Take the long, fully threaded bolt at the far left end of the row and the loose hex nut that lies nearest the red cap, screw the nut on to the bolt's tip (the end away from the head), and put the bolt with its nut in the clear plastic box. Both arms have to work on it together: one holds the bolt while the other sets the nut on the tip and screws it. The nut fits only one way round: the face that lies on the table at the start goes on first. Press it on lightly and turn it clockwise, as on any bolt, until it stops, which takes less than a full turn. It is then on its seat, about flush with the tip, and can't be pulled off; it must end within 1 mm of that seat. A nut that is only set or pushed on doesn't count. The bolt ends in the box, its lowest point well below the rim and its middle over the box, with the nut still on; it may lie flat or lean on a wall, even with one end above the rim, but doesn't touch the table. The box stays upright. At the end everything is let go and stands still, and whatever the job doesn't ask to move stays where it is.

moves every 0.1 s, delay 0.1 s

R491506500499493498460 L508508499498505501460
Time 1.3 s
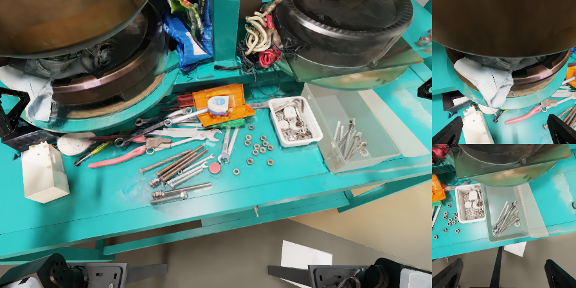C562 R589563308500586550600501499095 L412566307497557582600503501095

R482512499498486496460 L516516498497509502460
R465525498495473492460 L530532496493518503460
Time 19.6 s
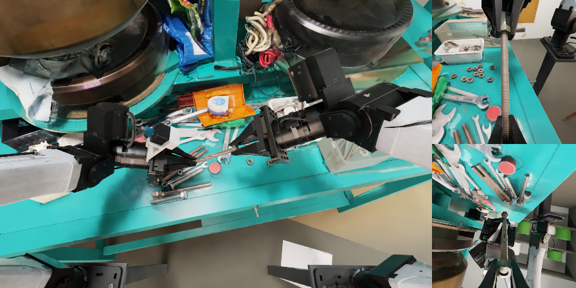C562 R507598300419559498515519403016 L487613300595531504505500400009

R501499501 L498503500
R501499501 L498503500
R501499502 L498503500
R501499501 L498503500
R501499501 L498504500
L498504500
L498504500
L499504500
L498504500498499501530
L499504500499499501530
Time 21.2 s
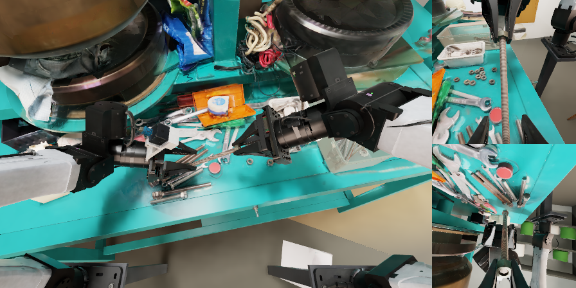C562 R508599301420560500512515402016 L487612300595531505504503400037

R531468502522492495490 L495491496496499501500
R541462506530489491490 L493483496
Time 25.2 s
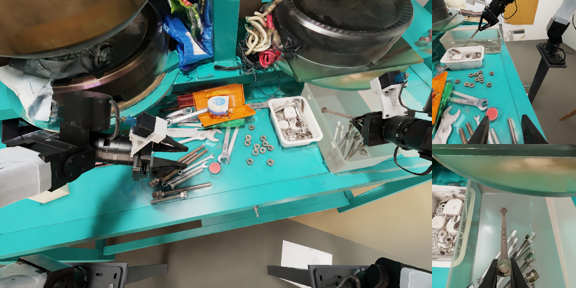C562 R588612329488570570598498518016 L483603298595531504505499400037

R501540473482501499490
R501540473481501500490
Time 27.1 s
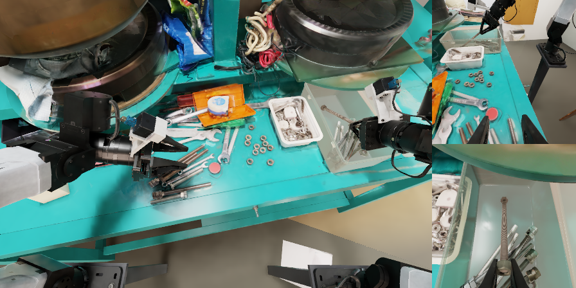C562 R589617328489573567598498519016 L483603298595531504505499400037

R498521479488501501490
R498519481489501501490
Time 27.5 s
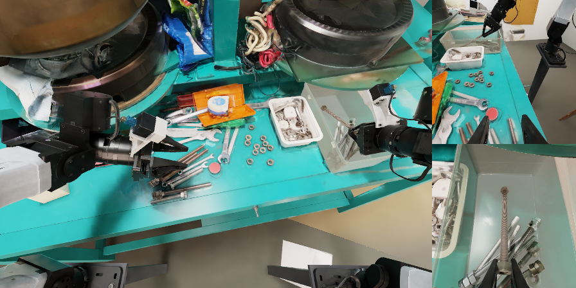C562 R589621325490577562598499518016 L483603298595531504505499400037

R497504492496500501490
R497499497
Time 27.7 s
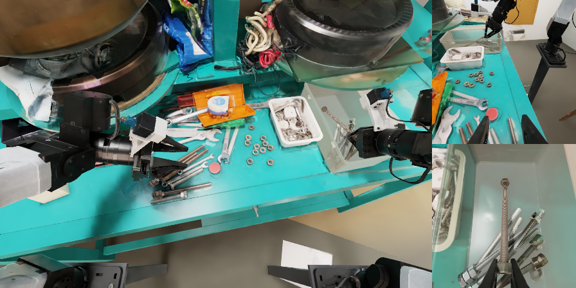C562 R589623323490581558599500517016 L483603298595531504505499400037

R498496502
R498493506504499500490
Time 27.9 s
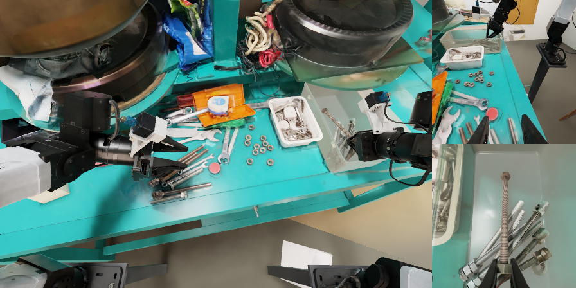C562 R589624321490583556599501517016 L483603298595531504505499400037

R499491508505499500490
R499491509505499500490
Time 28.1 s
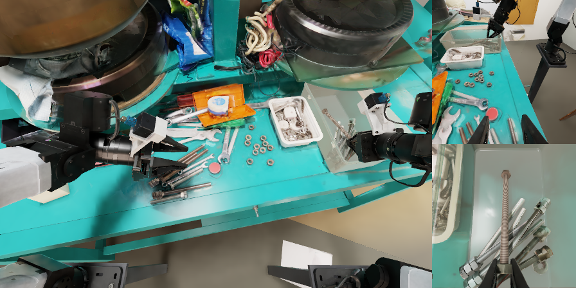C562 R589625320490583555599501516016 L483603298595531504505499400037

R500491509505499500490
R500491508505499500490
R500491508505499500490
R500492508505499500490
R500492508504499500520
R500492508504499500520
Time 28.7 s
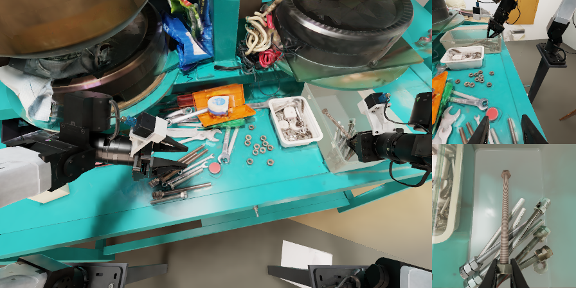C562 R589625320490583555599501516017 L483603298595531504505499400037

R500493507504499500517
R501491510505500499500
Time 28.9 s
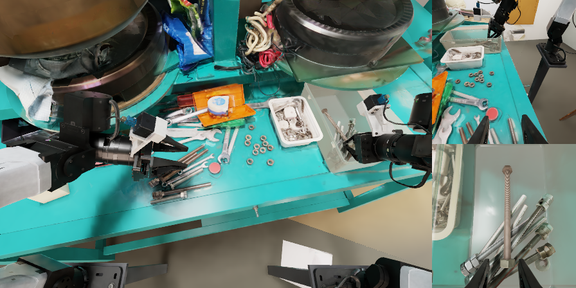C562 R588625319489584553599502517035 L483603298595531504505499400037

R501491510505500500500
R501491510505500500500
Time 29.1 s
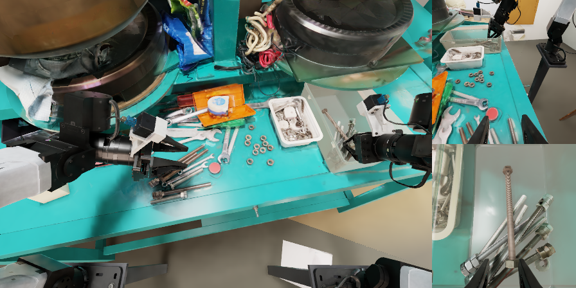C562 R588625319489584554599502517035 L483603298595531504505499400037

R502484507505500500500
R501477505504500500500
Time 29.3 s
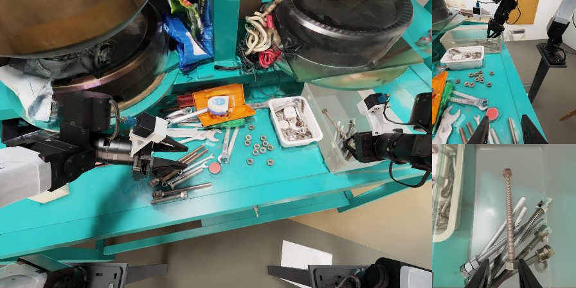C562 R588625320489583555599502517035 L483603298595531504505499400037

R502462501
R502452496
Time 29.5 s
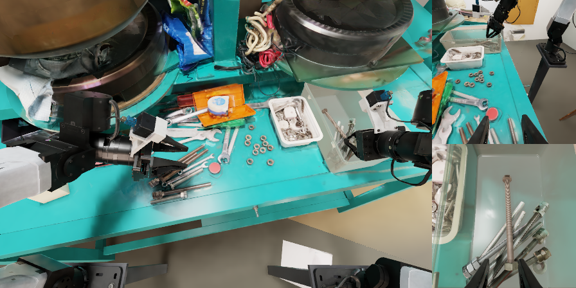C562 R588621321489582557598501517035 L483603298595531504505499400037

R502448491
R501451485497500500500
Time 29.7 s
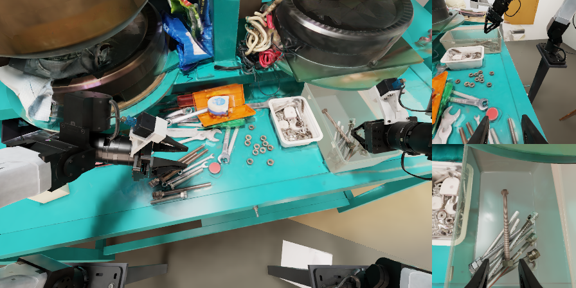C562 R589612323490579560598499517035 L483603298595531504505499400037

R499464483494500501500
R499475482493500502500
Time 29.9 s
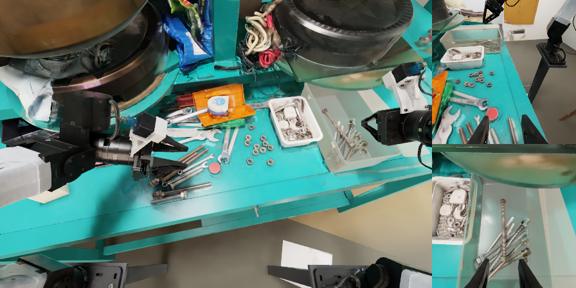C562 R589603322490578562598498517035 L483603298595531504505499400037

R499490484493500502500
R499499487494501502500
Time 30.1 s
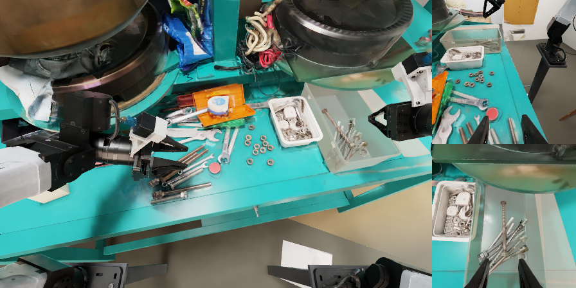C562 R589598321490579561598499518035 L483603298595531504505499400037

R499502490495500501500
R499501494497500500500
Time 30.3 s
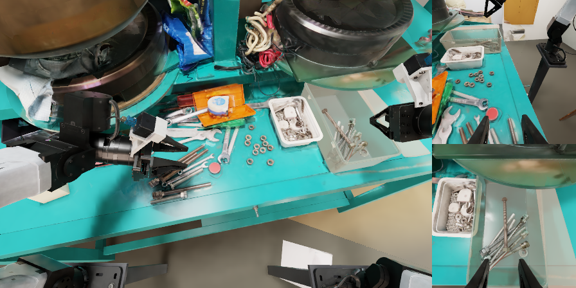C562 R589598320489580559598500518035 L483603298595531504505499400037

R500499496
R501498497
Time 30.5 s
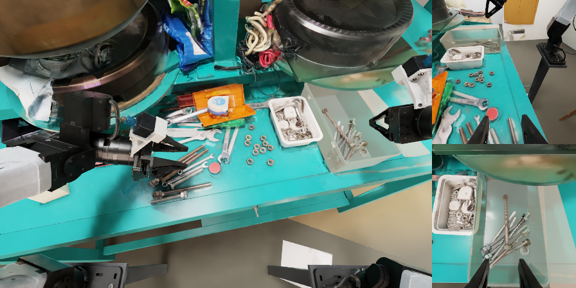C562 R589599319489581558598501518035 L483603298595531504505499400037

R501498498
R501498499
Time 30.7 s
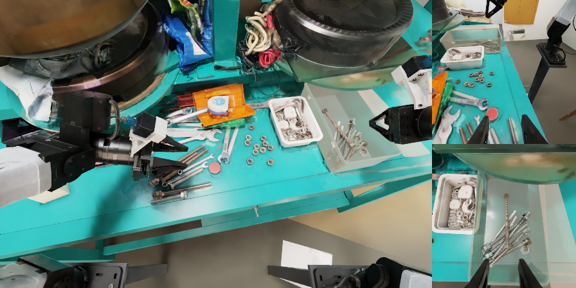C562 R589599318489581557598501518035 L483603298595531504505499400037

hold
hold
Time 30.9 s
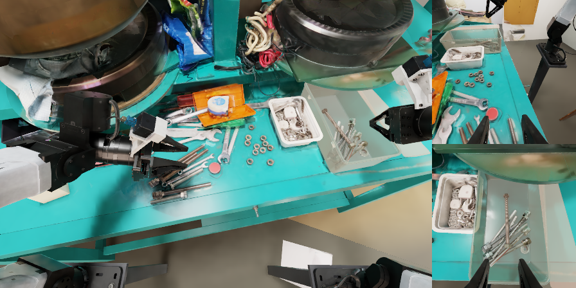C562 R589598318489581557598501518035 L483603298595531504505499400037

hold
hold
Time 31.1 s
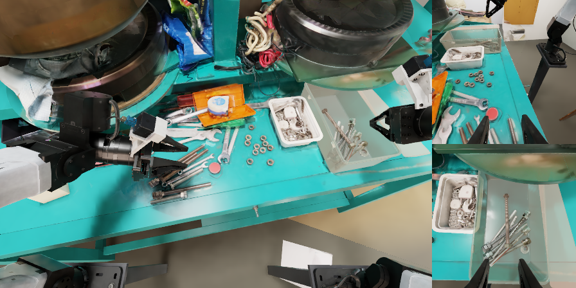C562 R589598318489581557598501518035 L483603298595531504505499400037

hold
hold
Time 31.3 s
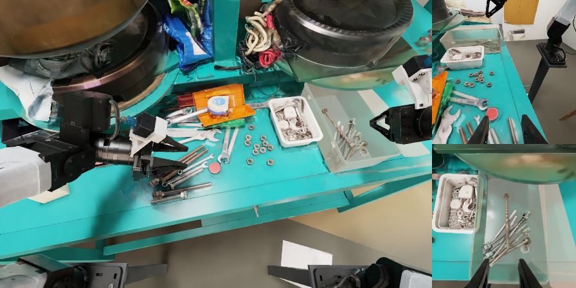C562 R589598318489581557598501518035 L483603298595531504505499400037

hold
hold
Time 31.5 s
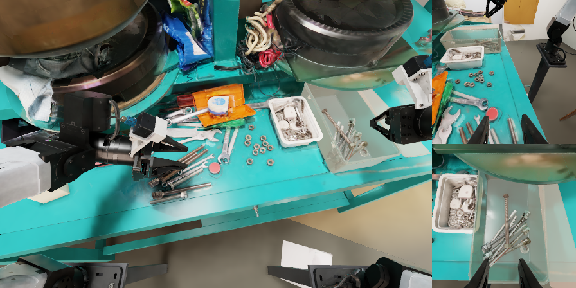C562 R589598318489581557598501518035 L483603298595531504505499400037

hold
hold
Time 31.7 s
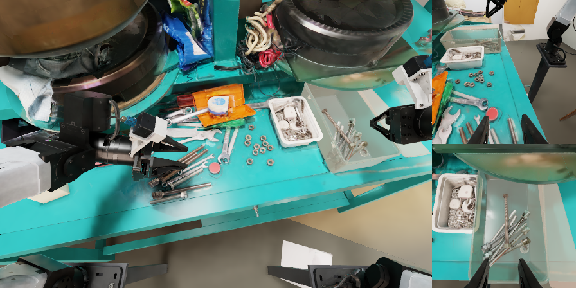C562 R589598318489581557598500518035 L483603298595531504505499400037

hold
hold
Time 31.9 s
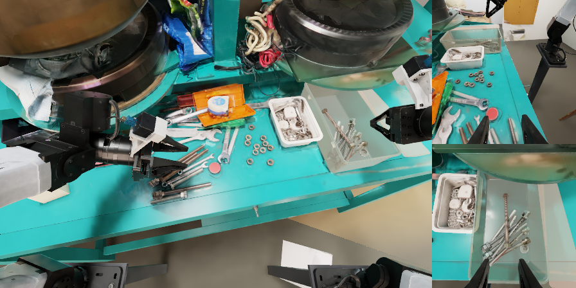C562 R589598318489581557598500518035 L483603298595531504505499400037

hold
hold
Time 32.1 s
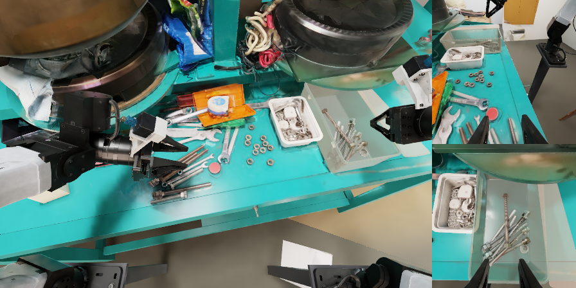C562 R589598318489581557598500518035 L483603298595531504505499400037

done
